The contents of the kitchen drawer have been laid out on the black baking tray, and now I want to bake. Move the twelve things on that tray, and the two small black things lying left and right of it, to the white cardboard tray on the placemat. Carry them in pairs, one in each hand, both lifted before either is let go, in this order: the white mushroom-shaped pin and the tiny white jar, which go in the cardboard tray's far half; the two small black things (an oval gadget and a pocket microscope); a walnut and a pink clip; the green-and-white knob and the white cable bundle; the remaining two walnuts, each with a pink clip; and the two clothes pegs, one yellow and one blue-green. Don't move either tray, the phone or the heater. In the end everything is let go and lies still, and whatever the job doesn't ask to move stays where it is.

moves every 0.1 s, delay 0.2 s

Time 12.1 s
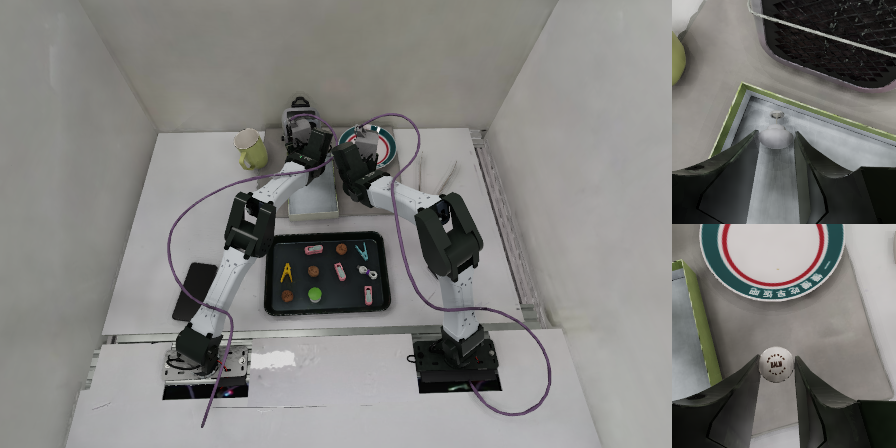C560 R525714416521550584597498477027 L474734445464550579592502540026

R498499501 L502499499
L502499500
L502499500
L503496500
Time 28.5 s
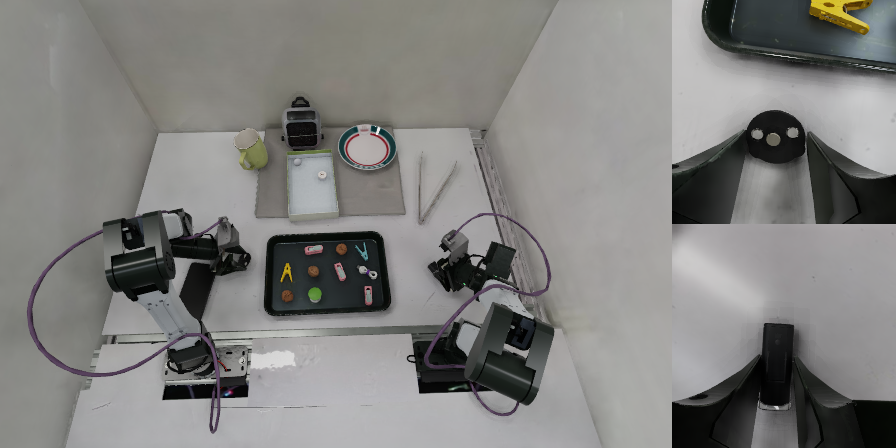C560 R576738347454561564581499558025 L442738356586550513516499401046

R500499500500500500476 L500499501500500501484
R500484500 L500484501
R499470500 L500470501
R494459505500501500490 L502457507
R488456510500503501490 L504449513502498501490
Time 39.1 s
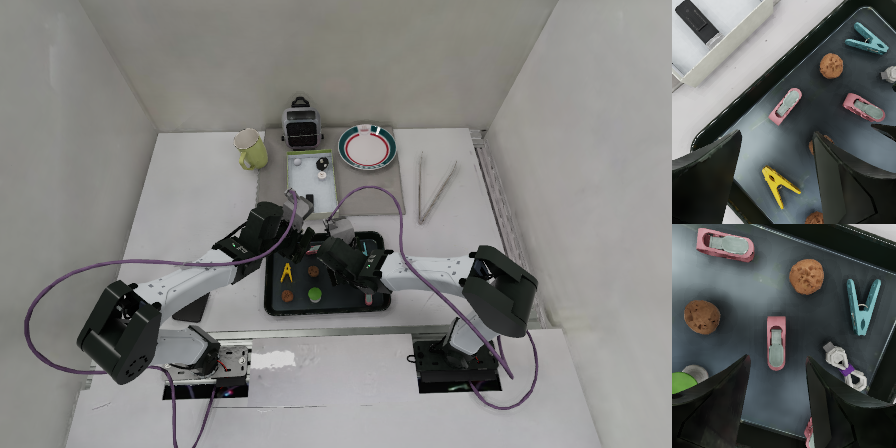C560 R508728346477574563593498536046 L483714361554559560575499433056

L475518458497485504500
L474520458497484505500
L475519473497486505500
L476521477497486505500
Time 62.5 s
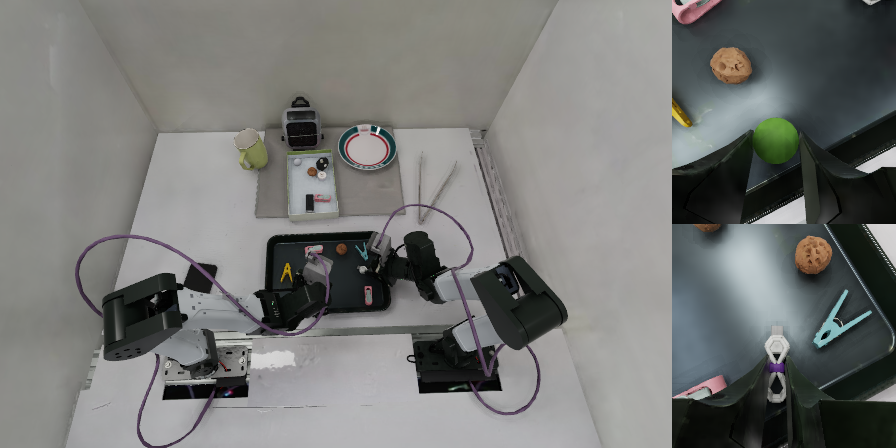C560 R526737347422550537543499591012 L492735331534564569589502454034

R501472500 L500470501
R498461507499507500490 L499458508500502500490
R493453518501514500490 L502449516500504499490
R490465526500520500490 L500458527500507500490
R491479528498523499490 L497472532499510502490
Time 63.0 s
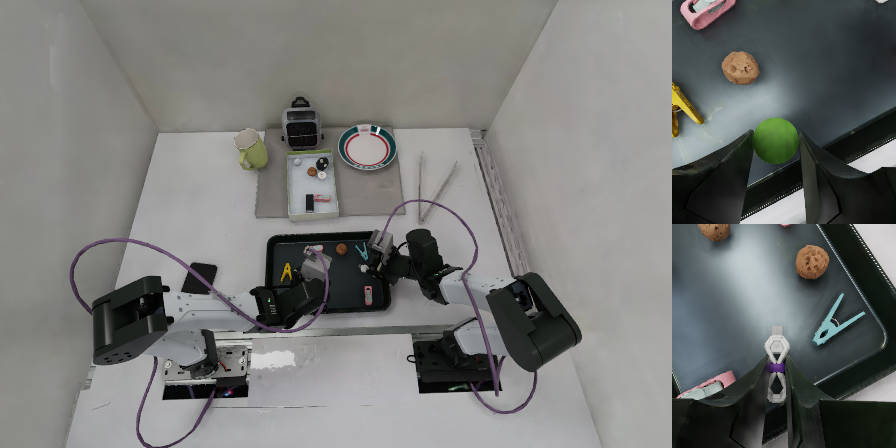C560 R526730347422549539544499590012 L491729332534564569589501454034

R493489534497526499490 L496485534499513503490
R492489539499527500490 L500489536499515502490
R490486543502527501490 L506488537500517500490
R489483545504527502490 L510486540501517498490
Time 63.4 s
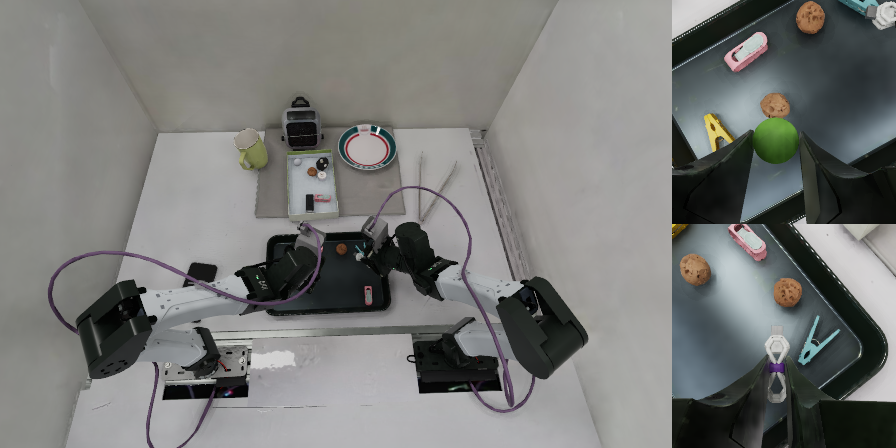C560 R522726353431552550559500581012 L487722343535565567588501452034

R487479548506527503490 L513483542503518497490
R486477549507527504490 L514480544504517495490
R486477549507527504490 L514479546504517495490
R487477547507527504490 L513479546504517495490
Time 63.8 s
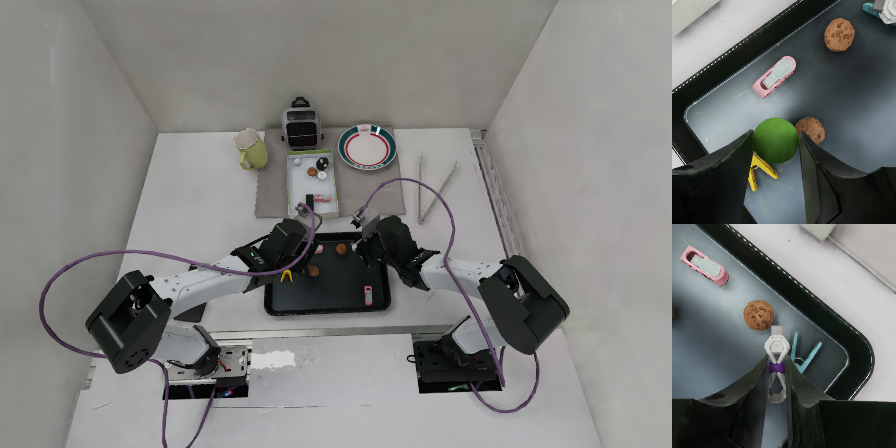C560 R519727361445556562575500566012 L484723355539569561583502445034

R487478546507527504490 L512480546504517495490
R488479545507527504490 L512481545504517496490
R490481543506527503490 L511482544504517496490
R492483542505527502490 L510483544504517496490
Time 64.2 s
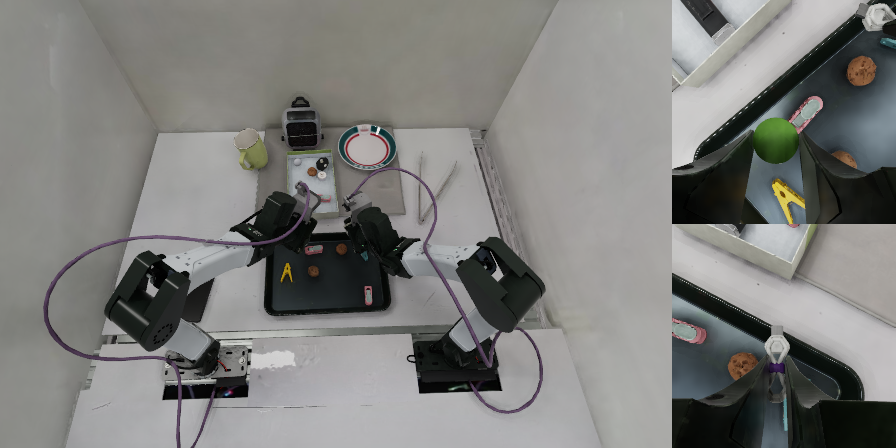C560 R515725373460554574588499548012 L483722369546569557578500437034

R493485540504527502490 L507485542503517497490
R493485539504527501490 L505486541502517497490
R494487537503527501490 L505487540501516498490
R494488535503528500490 L505488539500516498490
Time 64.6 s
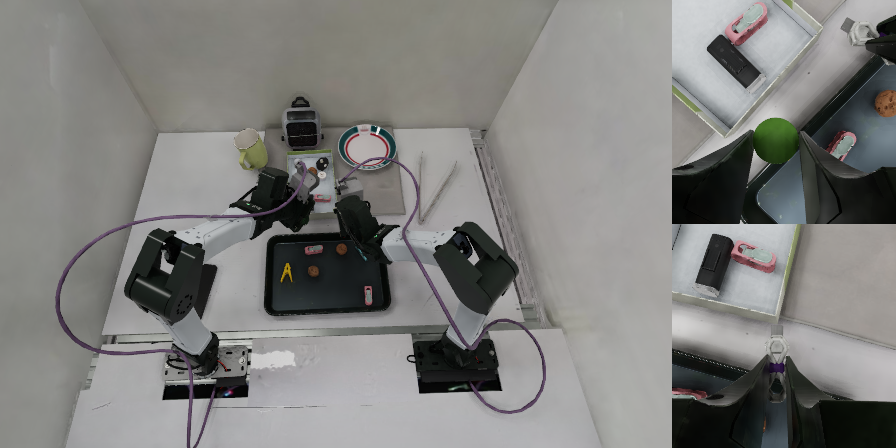C560 R510723384477552582596499528012 L483720384553566553571500429034

R496488534503528500490 L505489537500516498490
R497489533503528499490 L504490536499516498490
R498490532502527498490 L503491535499516498490
R499490531502527498490 L502491535499516498490
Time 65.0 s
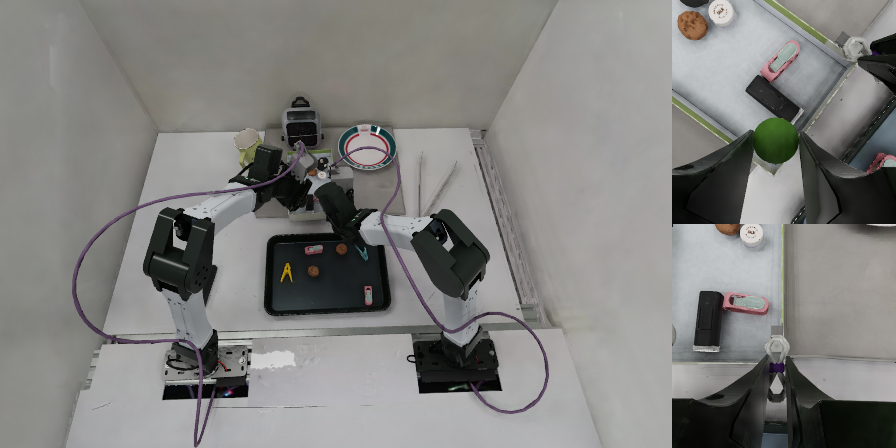C560 R505722394495551586600500505012 L481719399558566548563501422034

R500491529502527497490 L502491534499516498490
R501492527501527497490 L502492533498516498490
R502493526501524496490 L502492532497515498490
R503494525501521495490 L502494530497514498490
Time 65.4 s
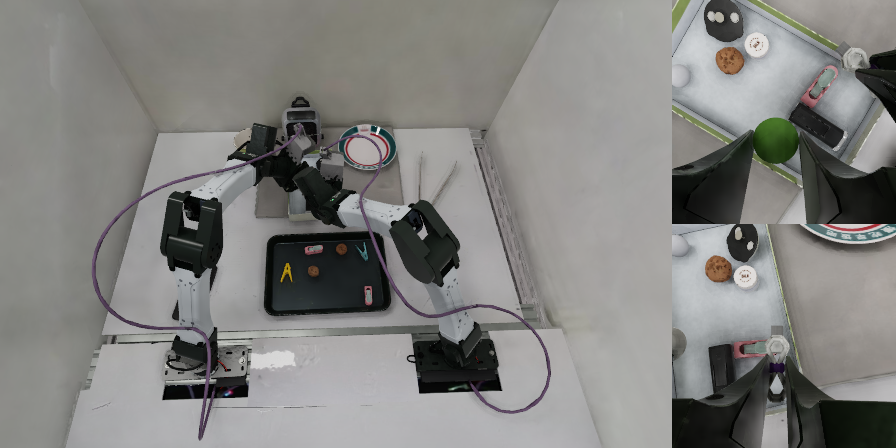C560 R501721405514550585599502483012 L480718414563565542555502416034

R505497524500516494490 L501498527496511498490
R506498526500511494490 L500502525495509498490
R509508520500508494490 L501513514494507498490
R511515515500506494490 L502521503494505498490
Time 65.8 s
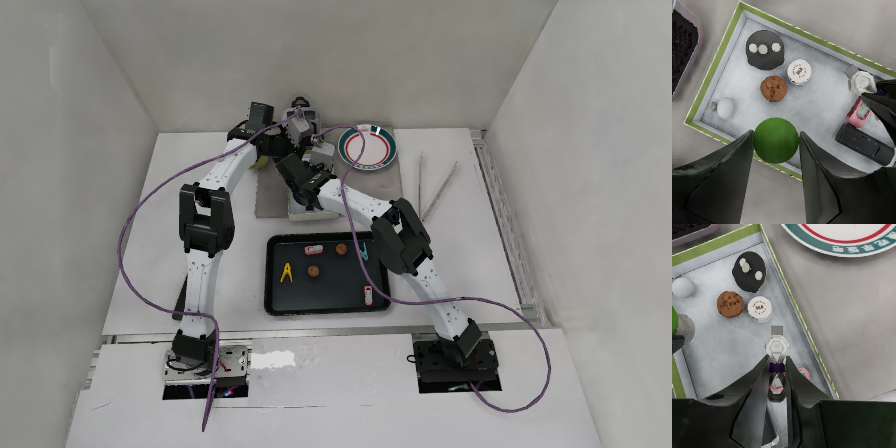C560 R495721415526550583595503468012 L478717429566565538548504412034

R514517511501505494490 L503526491493504498490
R513514510502505496490 L506519491495504497490
R511507509503504497490 L508515494498504496490
R510502509504504498490 L508512497499504496490
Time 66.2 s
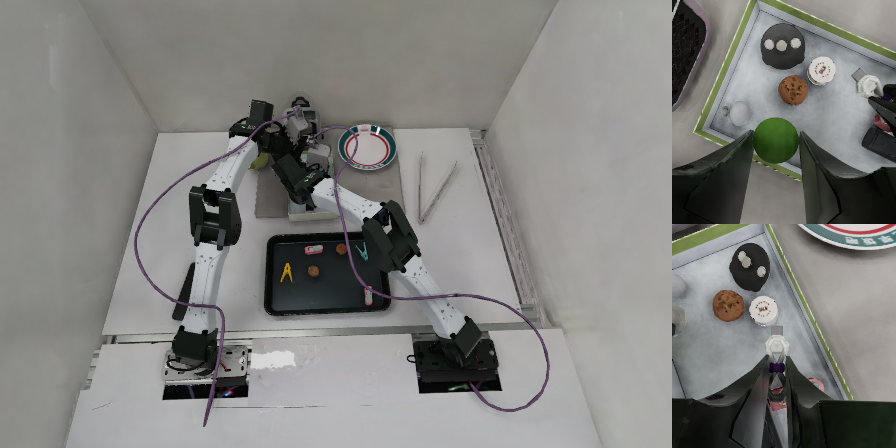C560 R494729417529552580594499467012 L477724433566567535546501411034

R511503508504504498490 L508511498500504496490
R512507507503504497490 L508505499501504496490
R513509506503504496490 L508506499501504496490
R513509506502504496490 L508507498500504496490
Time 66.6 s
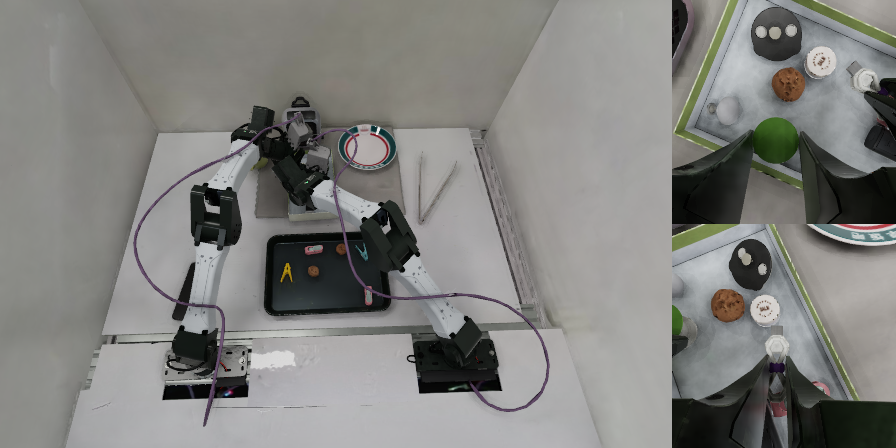C560 R494730418529551581594500467012 L477729432566568533546499411034

R513513505501504496490 L508506498501503496490
R513513503500503496490 L508504498500503496490
R513513502500503496490 L507503497500503496490
R513513501499503495490 L508494499501503496490
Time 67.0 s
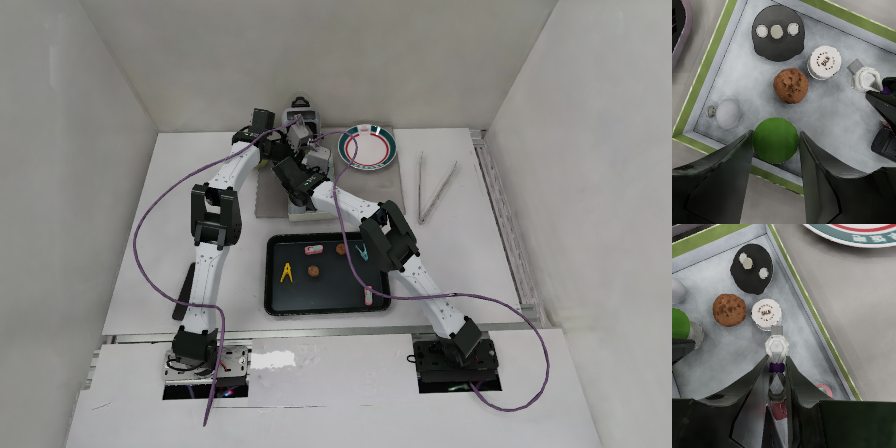C560 R493731419529549582594502466012 L477732432566567533545499411034

R513513500498502495490 L508493499501503496490
R514513498497502494490 L508494497500503496490
R513513498497502494490 L508494497500503496490
R513512498496502494490 L507494497500503497490
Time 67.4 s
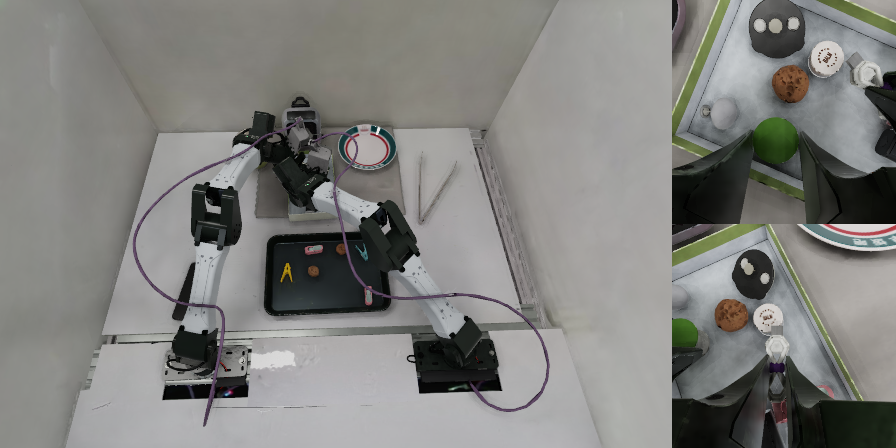C560 R493731420529548583593504465012 L477733432566567533545500411034

R512512497496502494490 L505495498500502498490
R510511497497501495490 L504496499
R504500500 L503496499
R501493501 L502497500
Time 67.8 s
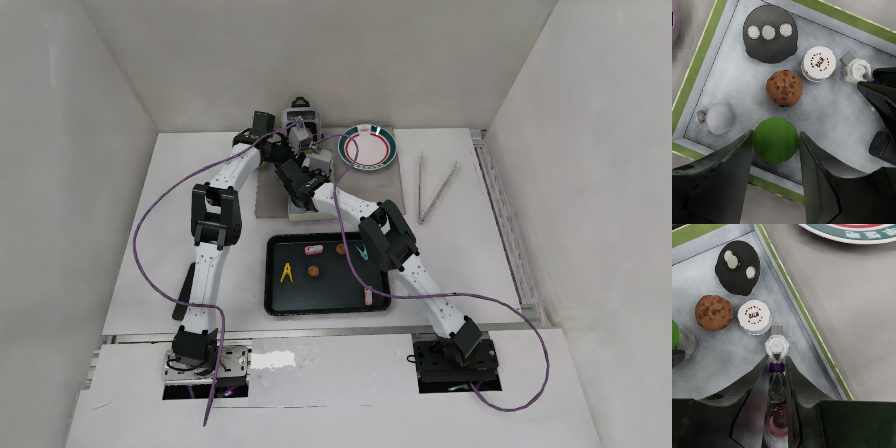C560 R496735420532549581593499463012 L478733432569565532544498410034

R500492501 L502497500
R500493501 L501497500
R500493501 L501497500
R500493501 L501497500
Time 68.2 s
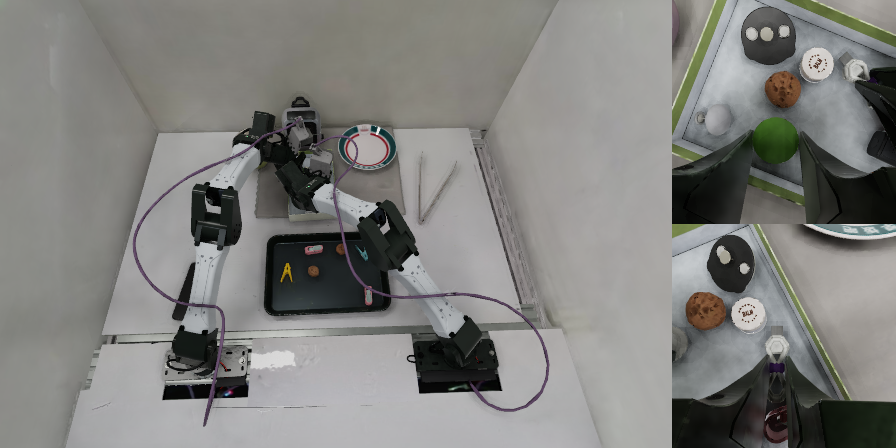C560 R497736419533549581593498463012 L478732432569565532543498410034

R500493501 L501497500
R500493501 L501498500
R500493501
R500493501
R500493501
R500493501501500500514 L500499500500500500522
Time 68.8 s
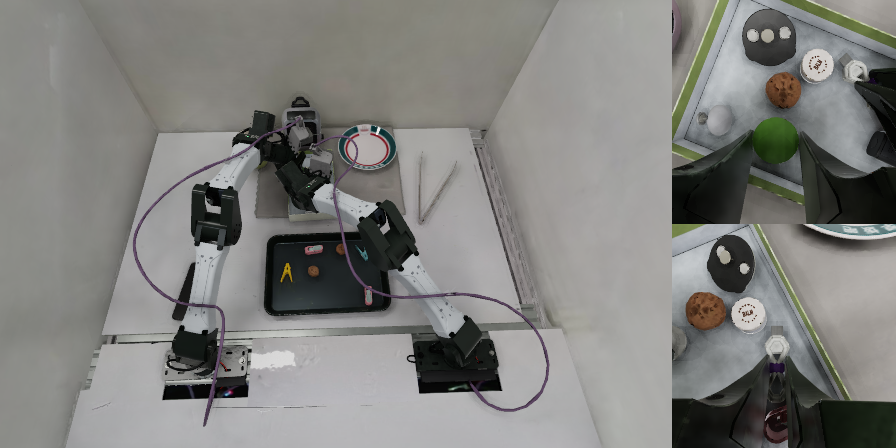C560 R497736419533549581593498463012 L478732432569565532543498410034

R500493501501500500510 L500499501500500500522
R500493501501500500509 L500499501500500500520
R498490502
R498490502 L499504499
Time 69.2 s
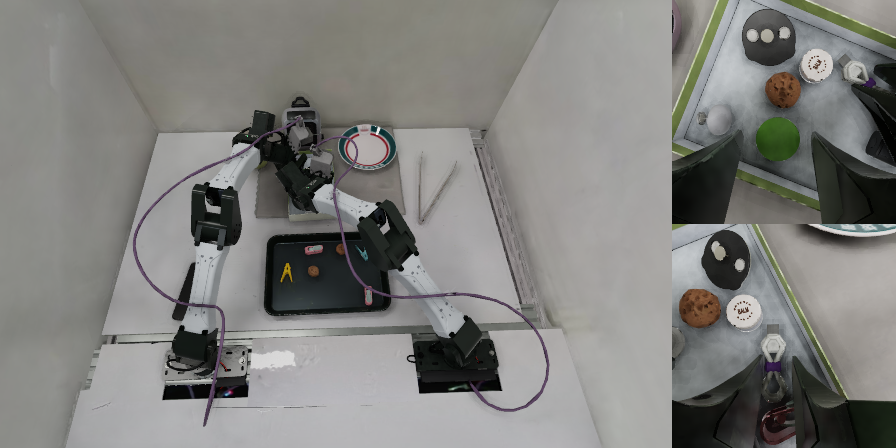C560 R497736419534549580593497463022 L478731432569565532543498410055

R498490503 L499505498
R497490503 L499505498
R497476502 L500505498
R498461502 L500505498
R498447502 L500505498
R496433502503499503500 L499505499
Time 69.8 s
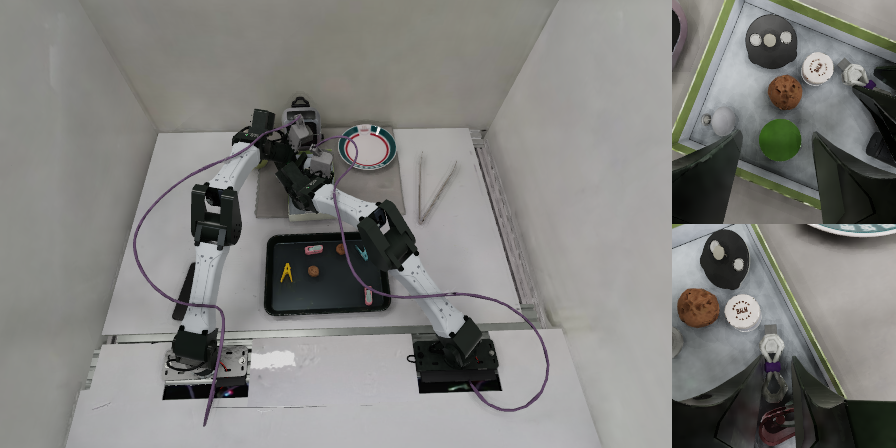C560 R498736419534550580593495463022 L478730432569565532543499410055

R496427496504497504500 L499498499
R498426488503496504500 L500492498
R499431478503495504500 L501478495
R500440472502494504500 L501463495
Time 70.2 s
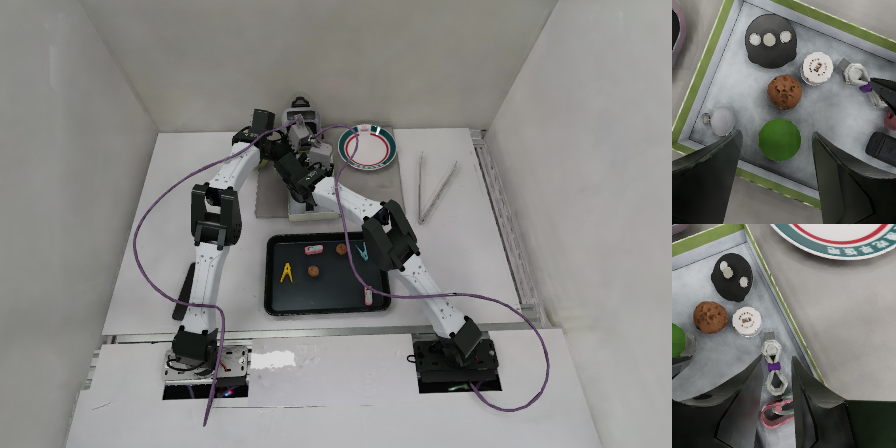C560 R498726418534550580593494464022 L478731432569565532543498410055

R502460463500494503500 L502453489501497501500
R500474457500493503500 L502445483501495502500
R500486454501492504500 L502443474501492503500
R499490456502492505500 L502439469501489504500
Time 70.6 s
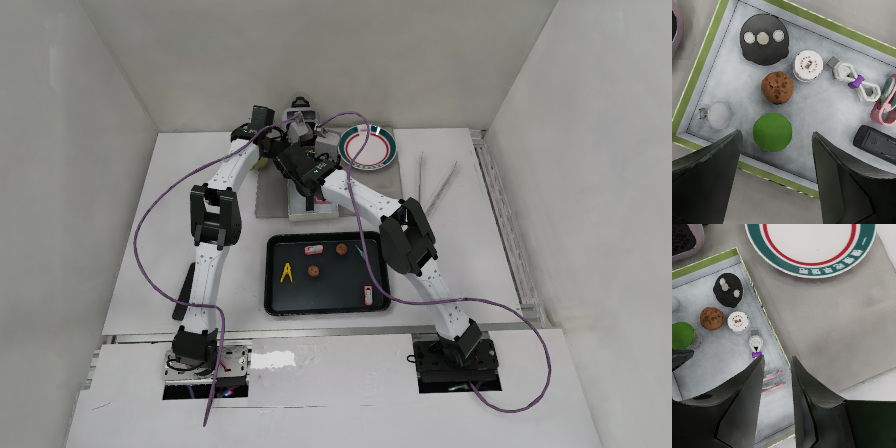C560 R503711411532549581594494466022 L478727430568566530543496410055

R499489460504493507500 L503449465502487505500
R497487463505493509500 L502461465502486505500
R498489462505493509500 L501478465502485505500
R498490461504493509500 L501487467502484505500
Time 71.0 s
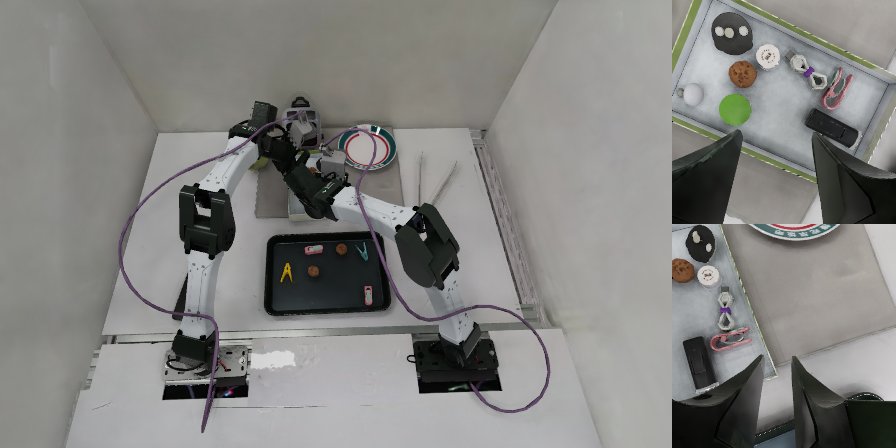C560 R508712395529551581595490472022 L480715417564571531548495412055

R498491461504494509500 L501491469503484505500
R498493462504494509500 L502490471504483504500
R499495461504494509500 L503487472505483504500
R501496460503495509500 L503486472505483503500
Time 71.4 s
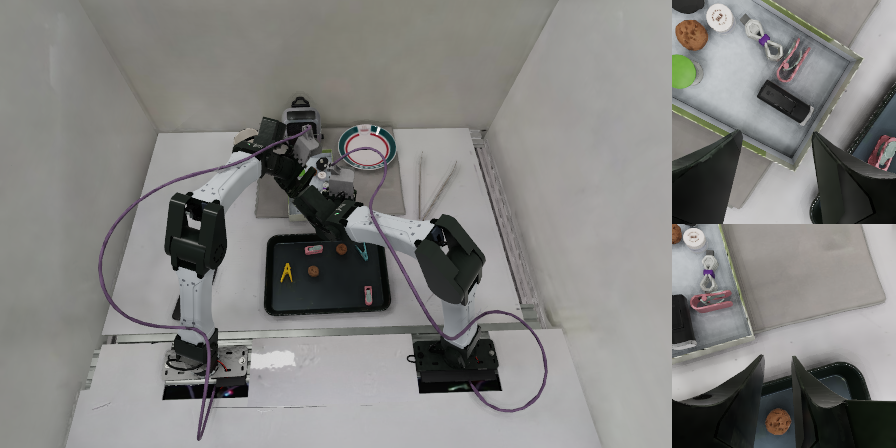C560 R512713382524551583597490478022 L482717402556577532556493417055

R501495460503496509500 L503486473505483503500
R502495461503496509500 L502489472505483503500
R503496460503496508500 L501491471504482503500
R506499459503497507500 L501493470503482503500
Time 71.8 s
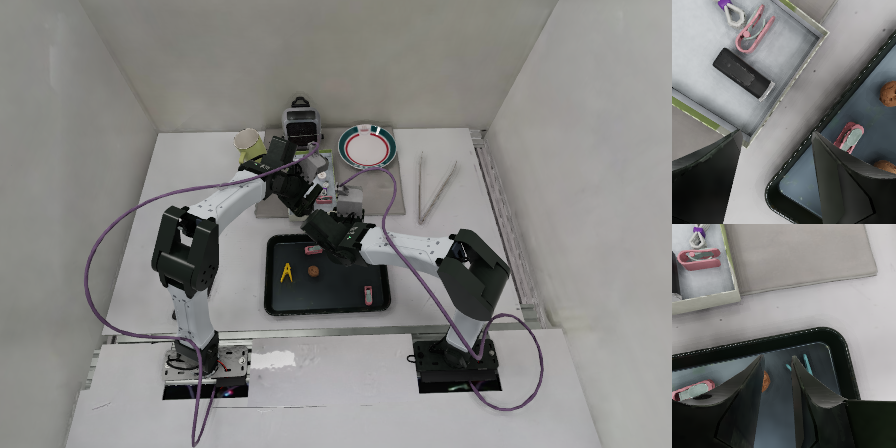C560 R516714369518552584598492485022 L484718388548580535563495423055

R507499460503497506500 L501493470503482502500
R509500459503497505500 L501493470503482502500
R512501459502498504500 L501494469503482502500
R513502458502498504500 L502495469502481502500
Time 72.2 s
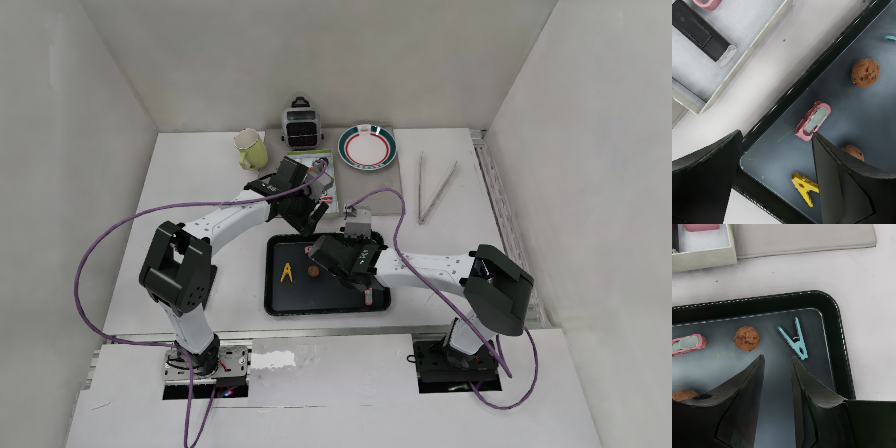C560 R518716355511552585599495491022 L486720374540584537571497429055

R514505458502498503500 L502497468502481502500
R516508458502499503500 L501499468501481502500
R512505472 L496498480502484501500
R511508477502501502500 L495500483502484501500
